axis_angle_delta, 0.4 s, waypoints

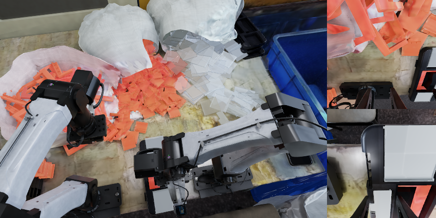R 14 -49 38, -1 0 -100, 1 100 0, 41. L 150 163 138, -1 1 -100, -1 -100 -1, 29. Camera -121 1 739, 49 -9 -87, -19 -98 0

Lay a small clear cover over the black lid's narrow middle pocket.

right position: 0.4 -0.1 2.6; rotation: 0.62 0.09 -0.78 0.3; gripper: 4.2
left position: 0.0 0.0 0.0; gripper: 2.8
